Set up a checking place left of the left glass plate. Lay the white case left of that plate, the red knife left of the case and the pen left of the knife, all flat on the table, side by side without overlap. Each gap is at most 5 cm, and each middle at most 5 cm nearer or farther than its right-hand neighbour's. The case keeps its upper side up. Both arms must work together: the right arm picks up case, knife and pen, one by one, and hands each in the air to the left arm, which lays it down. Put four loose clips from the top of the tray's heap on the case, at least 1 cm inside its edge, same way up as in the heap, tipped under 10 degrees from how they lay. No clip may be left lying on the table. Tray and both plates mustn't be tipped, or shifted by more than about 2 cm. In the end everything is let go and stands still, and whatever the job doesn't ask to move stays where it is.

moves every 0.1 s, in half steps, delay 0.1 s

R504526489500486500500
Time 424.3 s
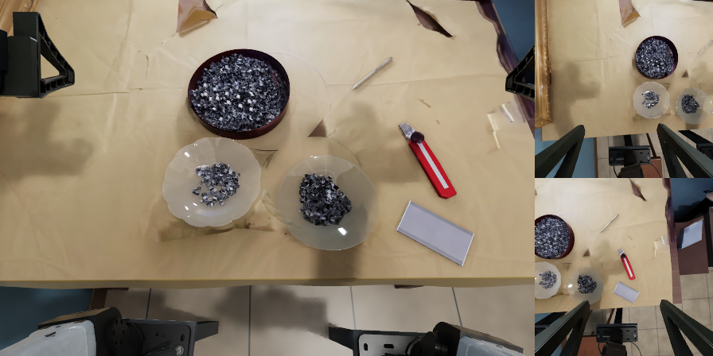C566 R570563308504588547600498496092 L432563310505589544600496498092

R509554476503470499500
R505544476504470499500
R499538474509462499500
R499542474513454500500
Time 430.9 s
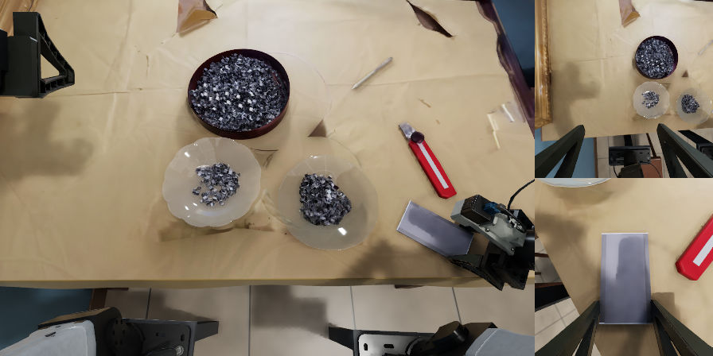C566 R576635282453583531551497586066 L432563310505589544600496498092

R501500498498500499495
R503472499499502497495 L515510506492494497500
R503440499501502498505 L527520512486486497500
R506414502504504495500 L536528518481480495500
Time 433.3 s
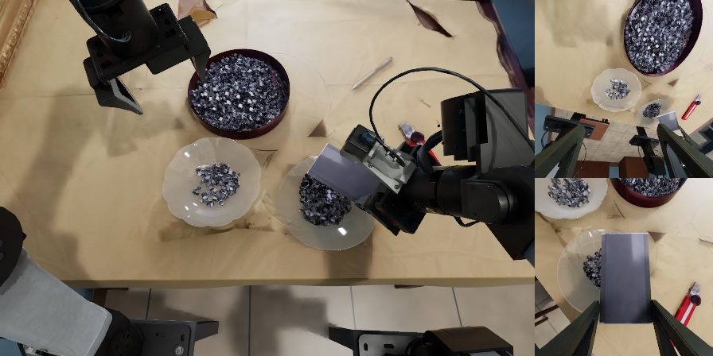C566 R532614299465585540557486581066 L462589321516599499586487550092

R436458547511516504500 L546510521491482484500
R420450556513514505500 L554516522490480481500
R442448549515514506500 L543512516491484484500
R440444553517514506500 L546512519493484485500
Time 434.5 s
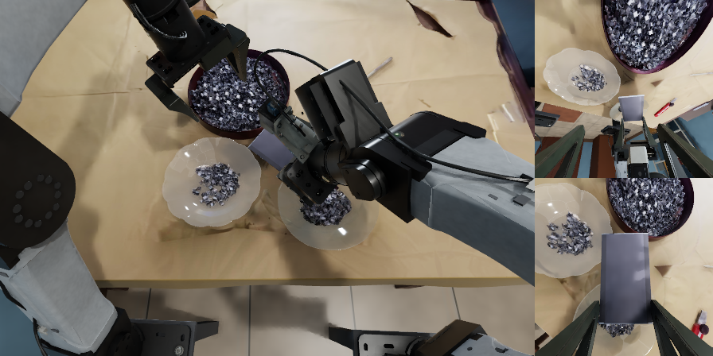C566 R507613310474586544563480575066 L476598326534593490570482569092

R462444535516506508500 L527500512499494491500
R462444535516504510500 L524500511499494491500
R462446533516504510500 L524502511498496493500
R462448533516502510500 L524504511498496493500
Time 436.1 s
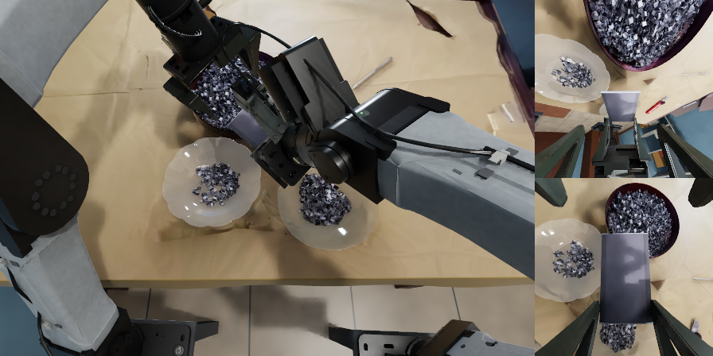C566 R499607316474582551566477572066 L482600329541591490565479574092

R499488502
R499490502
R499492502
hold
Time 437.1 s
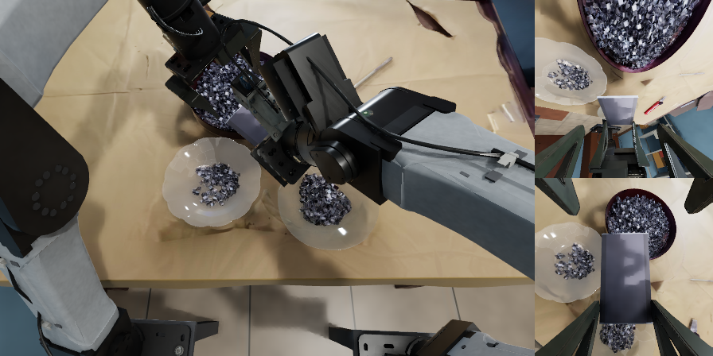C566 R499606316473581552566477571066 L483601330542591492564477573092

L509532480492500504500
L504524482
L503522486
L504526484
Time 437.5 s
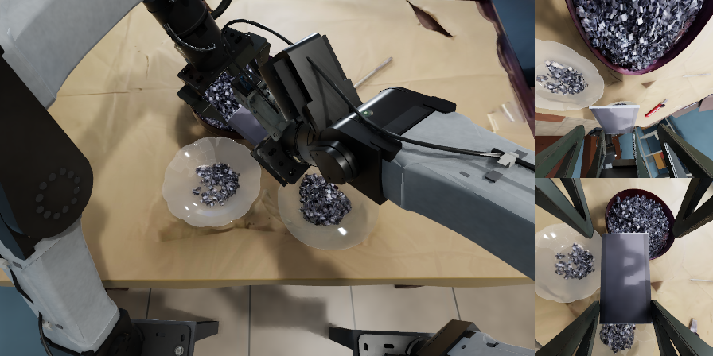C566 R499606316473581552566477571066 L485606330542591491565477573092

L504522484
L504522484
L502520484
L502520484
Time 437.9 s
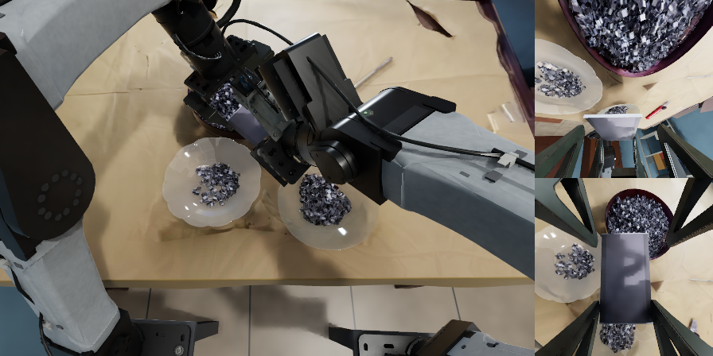C566 R499606316473581552566477571066 L486609330542591491565478573092

L499516485
L499510485
L497506486
L497506486
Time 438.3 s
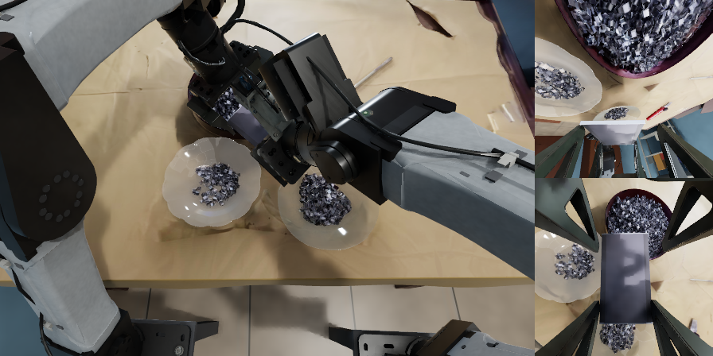C566 R499606316473581552566477571066 L487611329541591491565478573092

L496504488
L495504485
L495500490
L496498492502500501495
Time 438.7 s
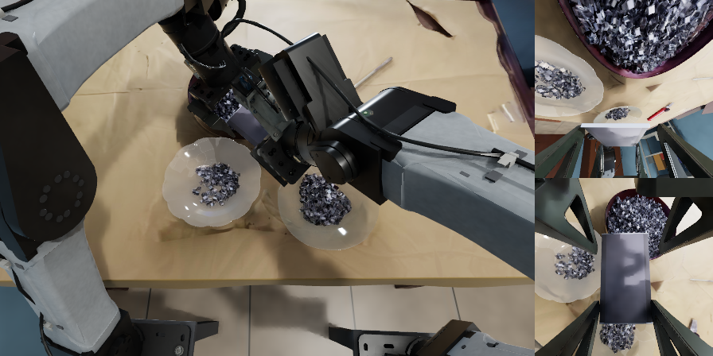C566 R499606316473581552566477571066 L487612328541591489565480573092

L497492497504500501495
L498488499504500499490
L499486502504500499490
L499490502503500499490
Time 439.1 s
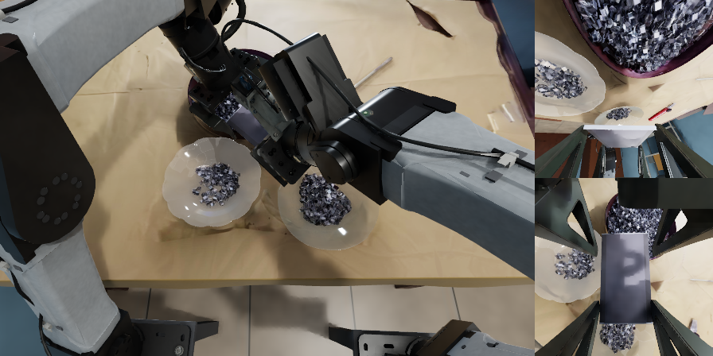C566 R499606316473581552566477571066 L487612327541591489565480573082

L499496502502500501490
L499498502500500500490
L499498502500500500490
L499498502500500500490
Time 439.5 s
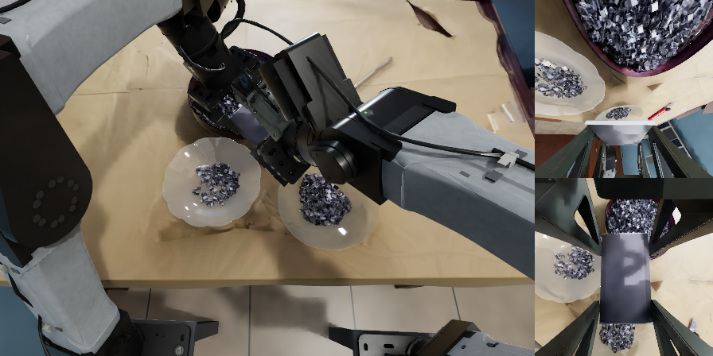C566 R499606316473581552566476571066 L487612327541591490565479573067

L499498502502500501490
L501498503502500501495
L501498503501500498495
L501498503501500498495
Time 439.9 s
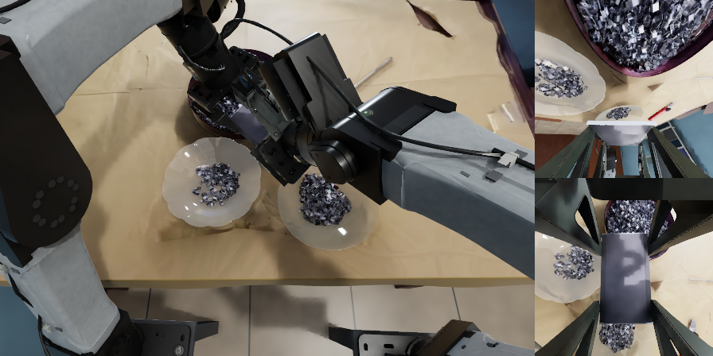C566 R499606316473581552566476571066 L487612327541591489565479573066

L501498503501500498505
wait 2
R499502497498500499524
R499502497498500499524
R501506498498500499514
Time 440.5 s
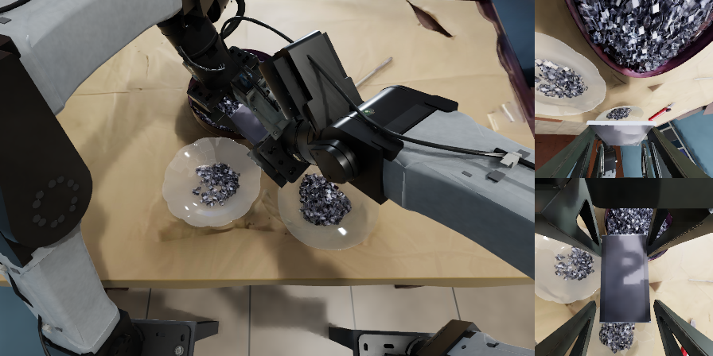C566 R499604317472580553567476571089 L486612327540591490565480573066

R504516495
R505518493495500496500
R505518493495500496500
R519500477495504496500
R535480457494506498500
R539464452496508501500
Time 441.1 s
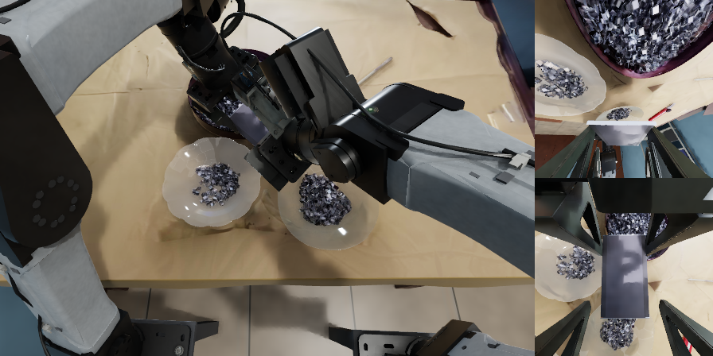C566 R500604315473581552566477571089 L486612328540591490565480573066

R551466461499512504500 L474502495497512501500
R564488470497516503500 L444508490496524505500
R562506476493514502500 L435510491496526505500
R574526484491514501495 L426518498498530506500
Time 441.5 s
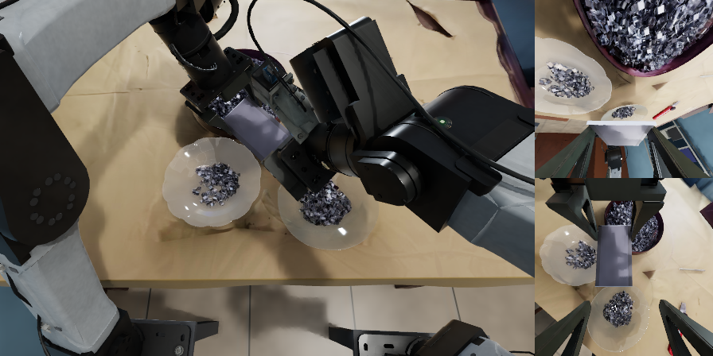C566 R507595310473580554570478568089 L483611326539591486569481570066

R578538490491514501495 L425524496497536508500
R579544493489512500495 L424530493497536509500
R577540494491510501492 L420536492494538511500
R579540495493508502493 L416536491493540512500
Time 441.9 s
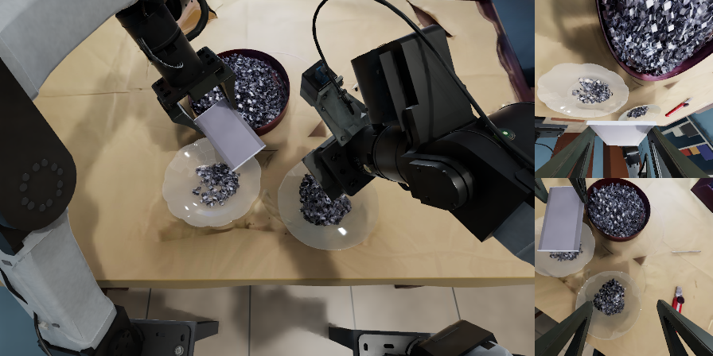C566 R522599310478581554578482560080 L470611325535591480579482558066

R575538493493506502500 L418534491493540512500
R573538493492504504495 L416534491495540513500
R573540493492504504495 L413532487493542514500
R569540493494504504500 L414532485493540514500
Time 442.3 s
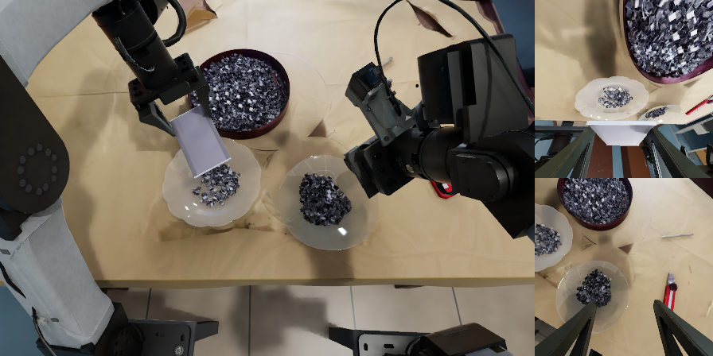C566 R534602311480582554583484554074 L461613324529592475588485546066

R569540493494502504495 L411534487491540514500
R571540492494502504495 L408534483491540514500
R567540491494502504500 L411534482490540516500
R565544492492502505495 L411534482490540516500
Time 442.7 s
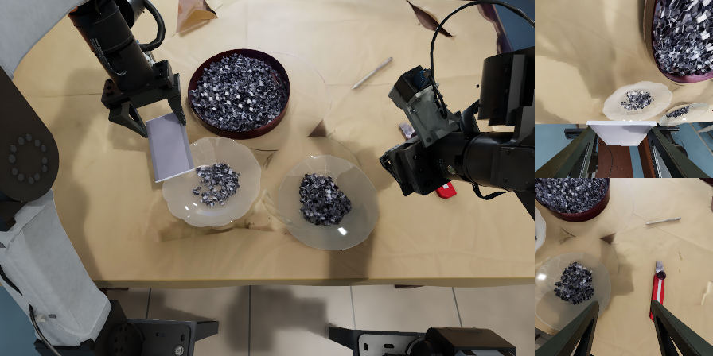C566 R548605312483582555587486548069 L449615324521593472594488531066

R567548492489502507495 L410538478487542517500
R565550492489502507500 L415540475486540516500
R565546492493502508494 L427560473484536515500
R564542494495504507495 L441578474484530513500
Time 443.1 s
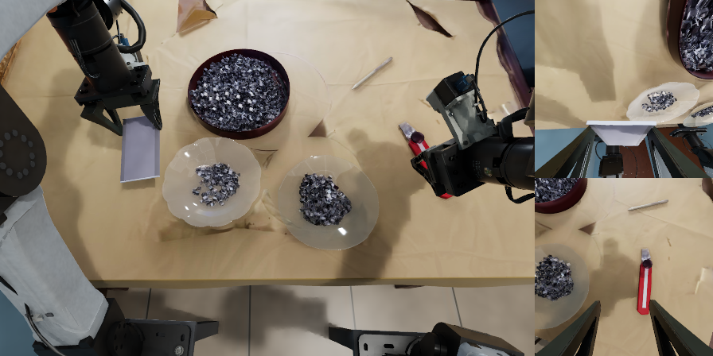C566 R562609313485583554590490542063 L438616324512595471599492514066

R560542494493504508500 L451584471481526512500
R534534493493498506500 L463564467479518510500
R518532496495498507500 L471562470481514510500
R513528500500500506500 L478562473484512509500
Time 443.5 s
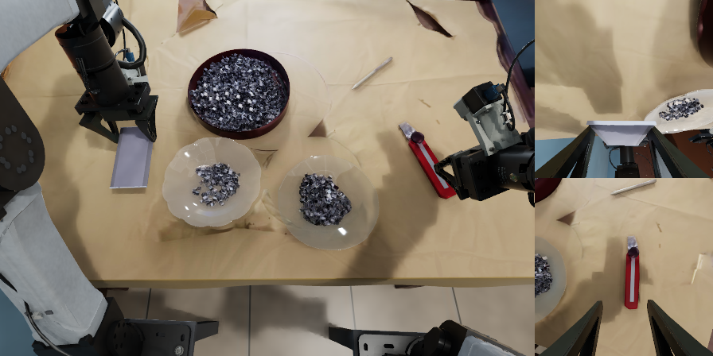C566 R571614312485584553592493538059 L434624324507595470600494504066

R513534498498504506500 L481566472484510509500
R507538492495504507500 L481562470482508508500
R503542486491504507500 L484556469480508508500
R502542484490504509500 L483550470482506508500
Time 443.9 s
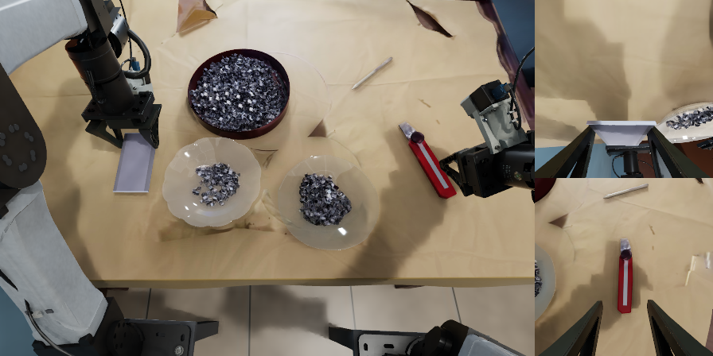C566 R575615314486582556593492536059 L433630324505595470600495501066

R502540484490504509500 L483548470482506508500
R500540483493504508500 L484546469482506508500
R499538485493504508500 L486548469482506508500
R499538485490504509500 L486548469482506508500
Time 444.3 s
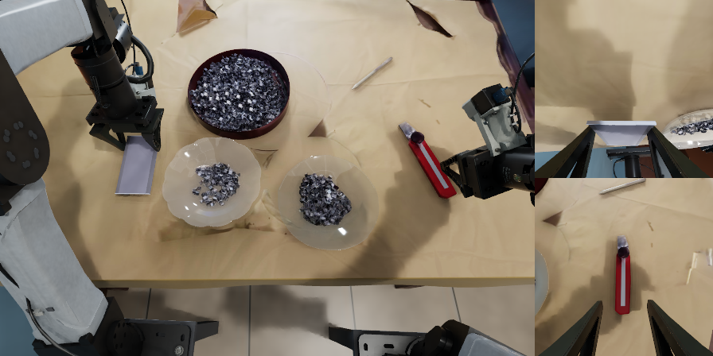C566 R576617314487582556594492534059 L433633325505595470600495500066

R497534484490502509500 L486540467482506508500
R495530485493502508500 L486534467482506508500
R494524487495502507500 L486530469484506509500
R492524486493502506500 L486530469484504509500
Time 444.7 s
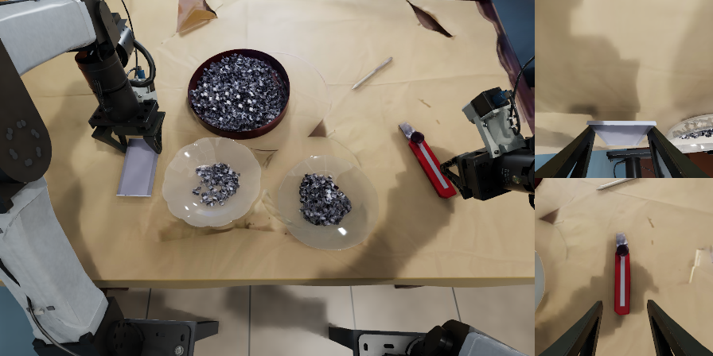C566 R577618314486582555594493534059 L433635325504595470600495499066

R493526485493502508500 L486530469482504508500
R493526485493502508500 L486528469483504506500
R494522487493502506500 L488524474485504505500
R495514492 L494512483490504505500
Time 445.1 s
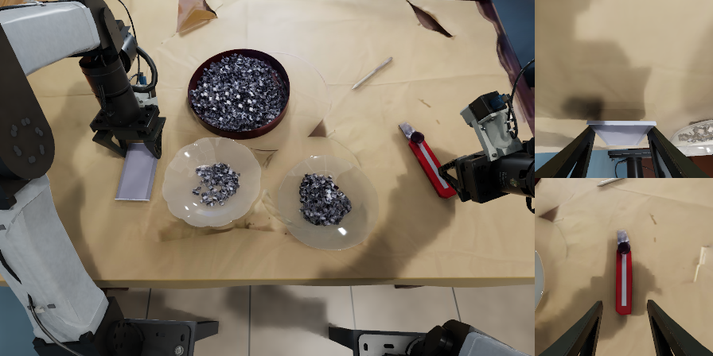C566 R576621313485583554594495533059 L432638322502594466600497499066

R499504497 L497504490
L498500495
hold
hold
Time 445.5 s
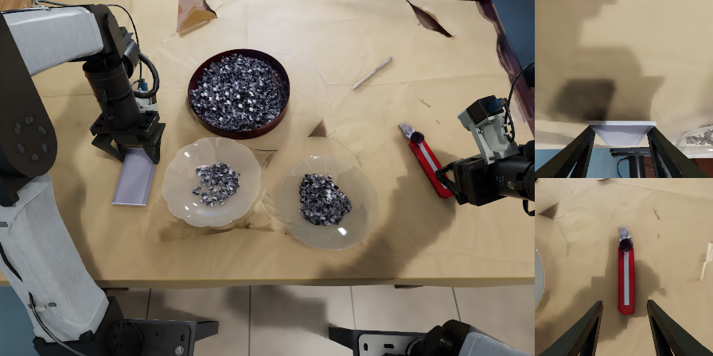C566 R576622312484584553594497533059 L431639321500593463600499497066

hold
hold
R504530499 L500500500501500498520
R506560500 L500500500501498498520
R503576492 L502500501501500498511
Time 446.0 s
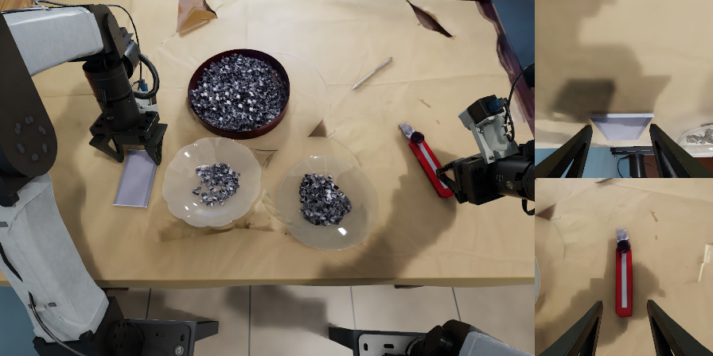C566 R577624314485583554594496532059 L431639320500593463600499497079

R496572488
R496540494 L504482495
R497518497 L503466491
L503454491
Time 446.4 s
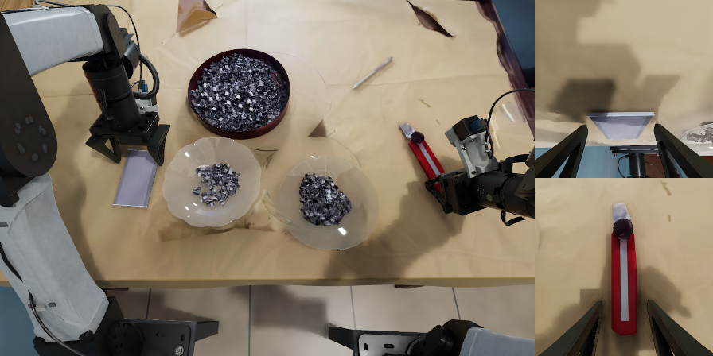C566 R577634312484584552595498532059 L431638318500592460600499497084

L502458501508498501500
L502454505513498500500
L501452504513498500500
L501452503511498500500
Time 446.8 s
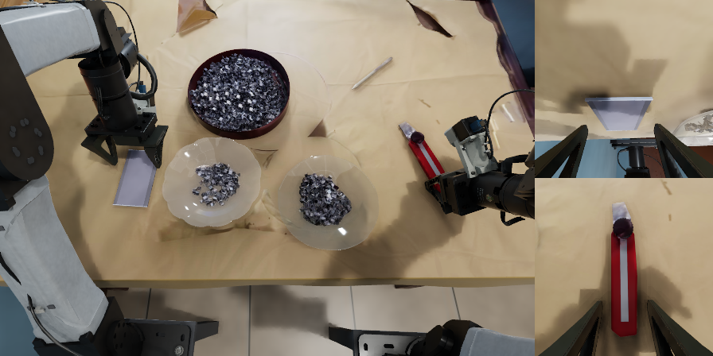C566 R577634313484584553595498532059 L431635317500591459600498497084

L501456503511498500500
L502460505511500500500
L502460507511500500500
L502458507511498500500
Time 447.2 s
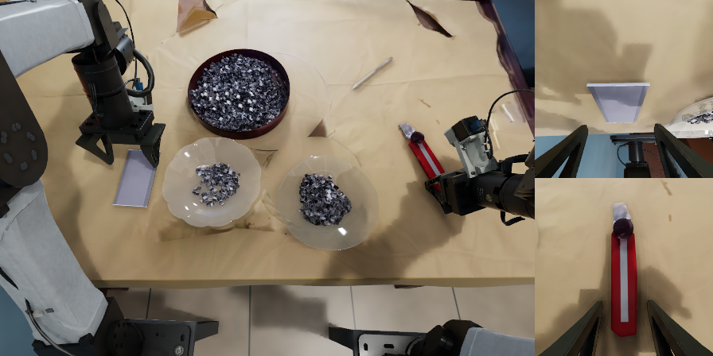C566 R577634313484584553595497532059 L431632315500591458600498497084

L501460509513498500500
L502464513515498501500
L501468515515498501500
L501472515513498500500
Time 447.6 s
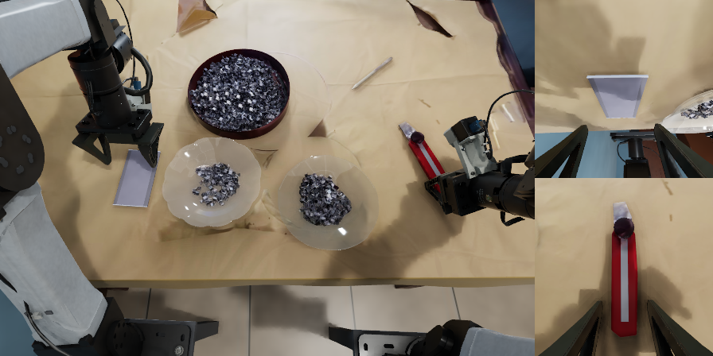C566 R577634312484584553594497533059 L431630315500591458600498497084

L499474515511498500500
L501474515511500500500
L501476515513500500500
L502482513511500500500
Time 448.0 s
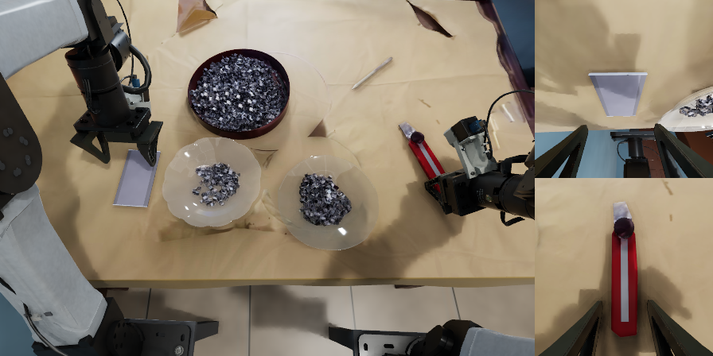C566 R577634312484584553594497533059 L431628315500592460600499497084

L501490509
L500500506
L501504504
L501504504
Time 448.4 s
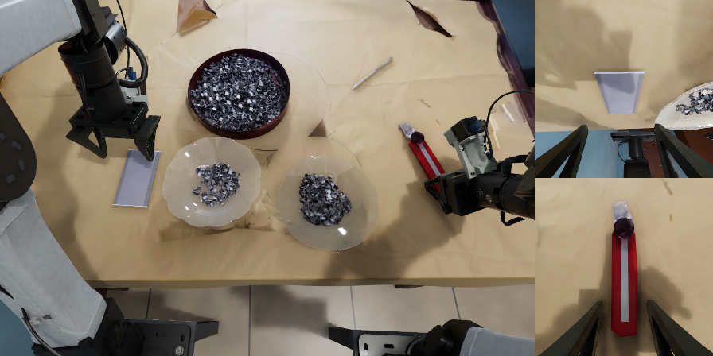C566 R577634312484584553594497533059 L431626316500593463600499497084

hold
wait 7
R500500500500502500495
R500500500500502500495
R501500498500502500490
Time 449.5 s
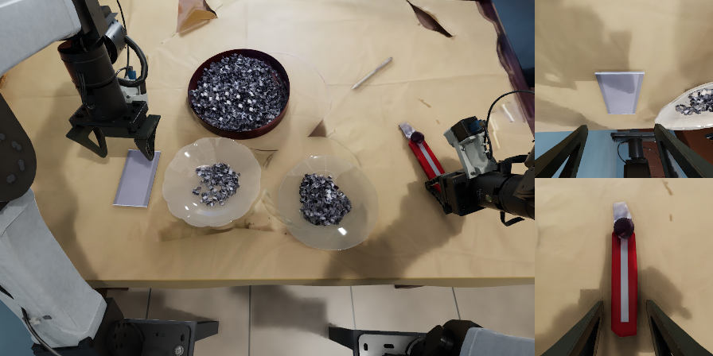C566 R577634312484584553594497533055 L431626316500593463600499497084

R501498498500502500490
R500498500500502500490
R502498501500502500490
R502498501500502500490
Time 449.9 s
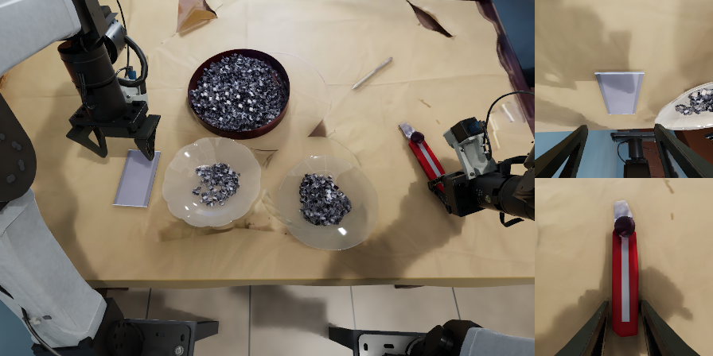C566 R577635312484584553594497533041 L431626316500593463600499497084

R502498501500500500490
R502498501500500500490
R502498501500500500490
R501498503500500500495
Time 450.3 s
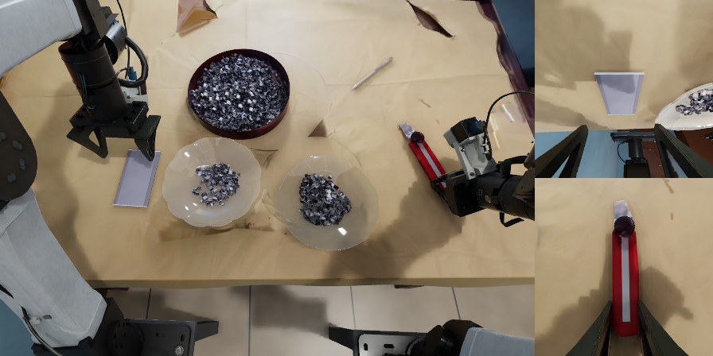C566 R577635312484584553595498532032 L431626316500593463600499497084

R499498502500500500495
R499450502501496498495 L506468500499488497500
R500402500501494496505 L513436500499474496500
R490380516510488491500 L536436507501466492500
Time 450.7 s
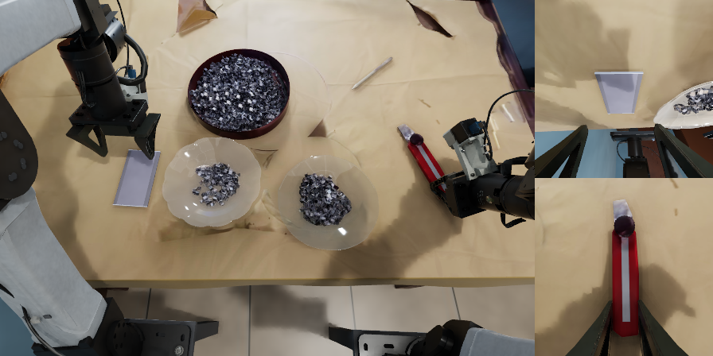C566 R575633309482586548595502532032 L432624317501593462600498499084

R484378539521484484500 L555452514503462492500
R477408534518484485500 L554468509503466492500
R455440524513484488500 L559474507502470494495
R440456523511486487500 L560476505500470494495
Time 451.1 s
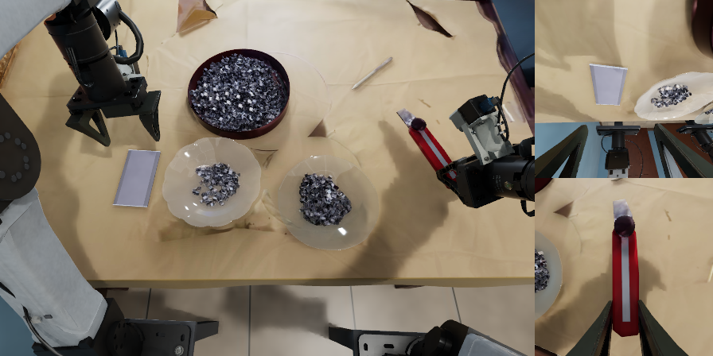C566 R570619311481585550592498539032 L437617319510593465599494515084

R427460520510486489500 L562472506503470492494
R448470515509494493500 L548478503502476494500
R449478511507496494500 L546476502500476494494
R439482510505494493500 L549470505502474494495
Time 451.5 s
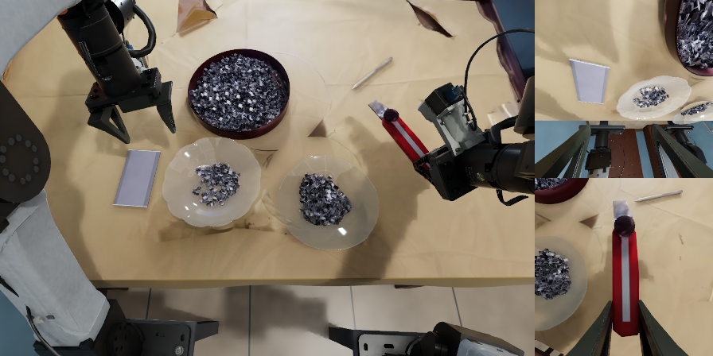C566 R559615313480584551588493547032 L445615321517593468596491526076

R424482510507490494500 L557468508502472494500
R445482510507496494500 L548472503499478496500
R446482508507496494500 L549472501500476494495
R439482510507496492500 L551472502500474494495
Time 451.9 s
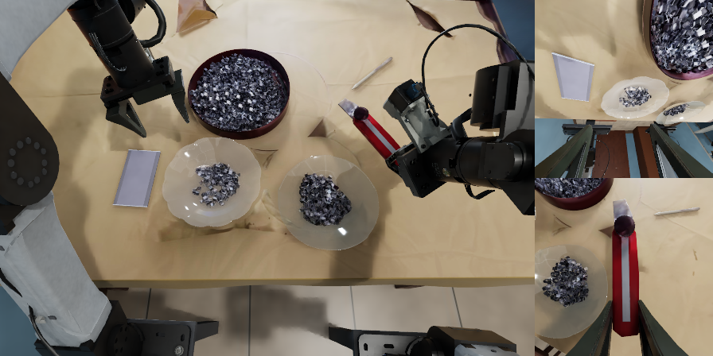C566 R546613313478584549584490554032 L453611323523593472592488537071

R425476513509492493500 L556470504500472494500
R446476514510496495500 L547470505502478494500
R446472519510498495500 L547470505502476494495
R436468523513496494500 L549468505502474494495
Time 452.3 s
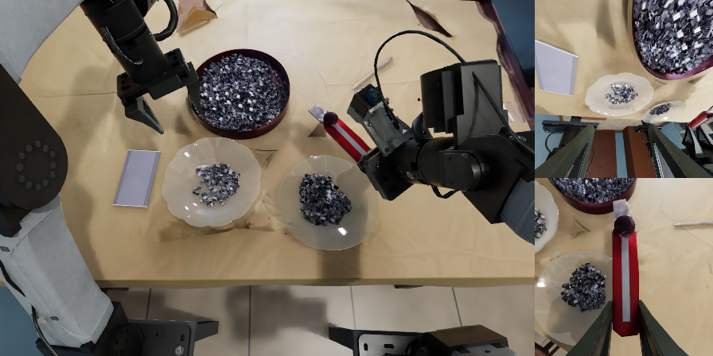C566 R535613312477585548579488560032 L459610324528592474588486546068

R420464526513492494500 L557466508502472494500
R440466529512496496500 L547468506501476496500
R441466532512498496500 L547468506502476494500
R433466531514496497500 L549468507502474494500
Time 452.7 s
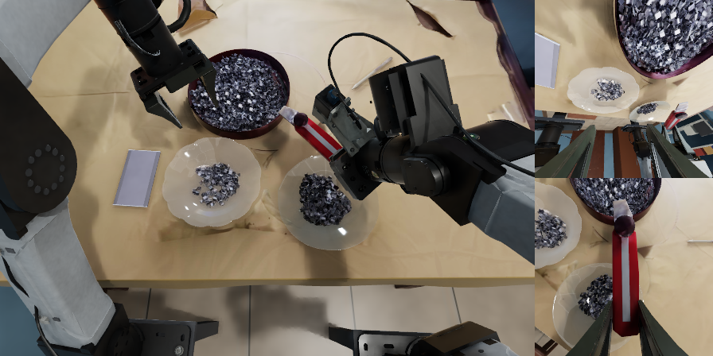C566 R523612312475584547575485565032 L466607325533592477582485556065

R421464531514494497500 L555468507504474495500
R437466528513496498500 L547470505504478495500
R445466527513498498500 L540470502502478494495
R452468527513498498500 L533468502504480495495
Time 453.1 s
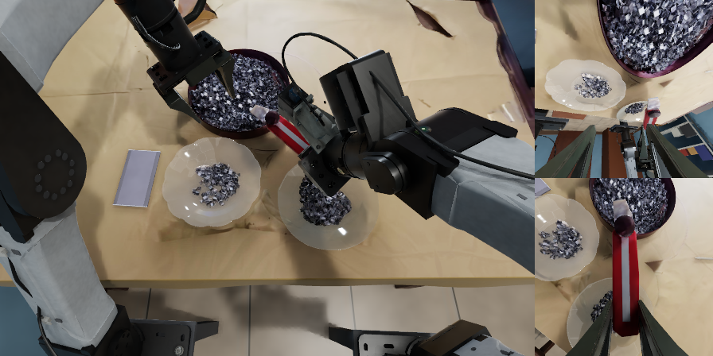C566 R512611313474584547570483569032 L474605327536591482575483564063

R450468526513498498500 L532468501503482497494
R456470527511498498500 L529466498505486498500
R463470525511500500500 L524468498505488498500
R470470525511500500500 L520470499506488496500
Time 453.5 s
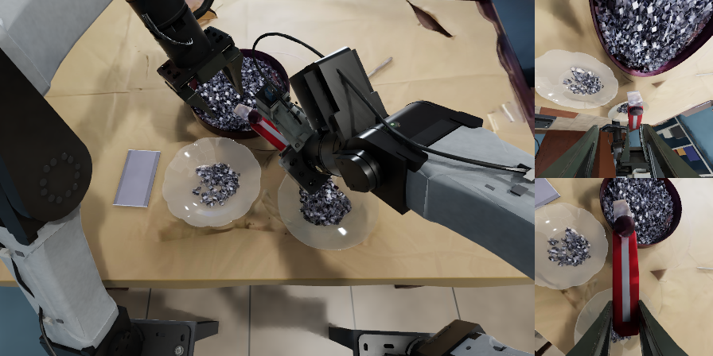C566 R505610313473584548568481571032 L478604328538591484570482569057

R473472522511500500500 L518468498506490496500
R473474520511500500500 L517468495506492496500
R472474519511500500500 L517468495505492498500
R472474519510498502500 L517466495508494496500
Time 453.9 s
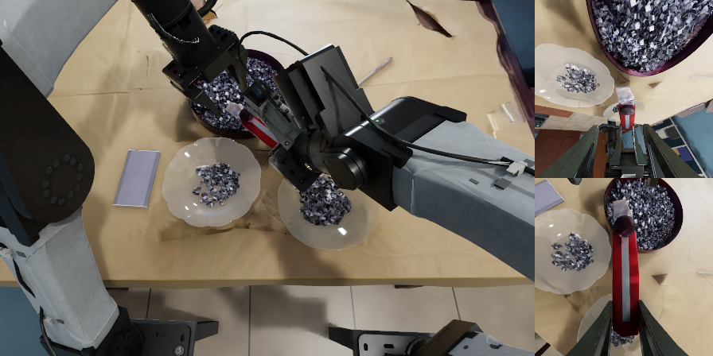C566 R502609314473583548566480572032 L480604329539591486567482572057

R477472521510500502500 L514468497508494496500
R482472521510500502500 L508470495507496498500
R484474520510502502500 L507470492507498498500
R487476519510502502500 L505470491507498498500
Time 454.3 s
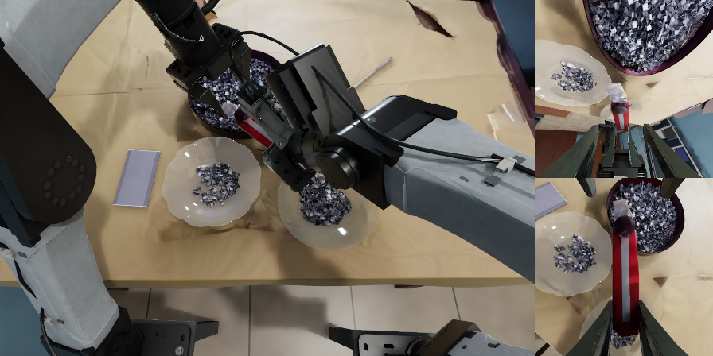C566 R501609314473583548566479572032 L481603329540591487565482574057

R487476519508502501500 L505470493507500498500
R489476519508502501500 L505470493507500498500
R490480516508500501500 L505472493507500498500
R495488509 L502480494
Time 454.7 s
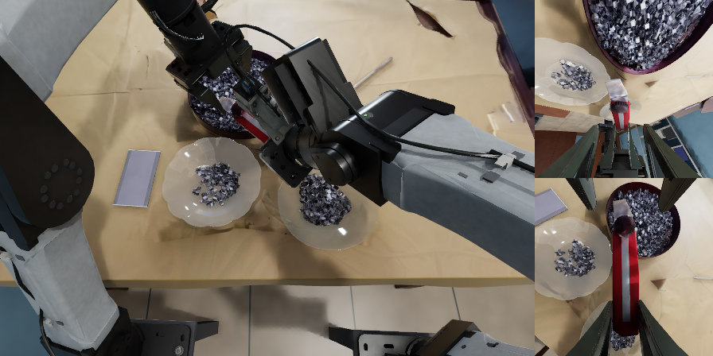C566 R499607316473582550566478572032 L481602329540591489565480573057

R499494504 L501490496
R499496504
L498504499
L498504499
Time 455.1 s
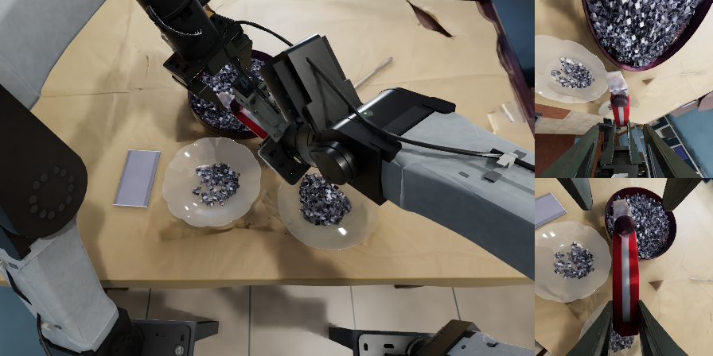C566 R499606316473581552566476571032 L482599329541591491565478573057

L498504499
L498504499
L500504500
L500504500
L500504500
L500504500
L500504500
L507522498
L514538497
L516548491
L509534486
L507526488
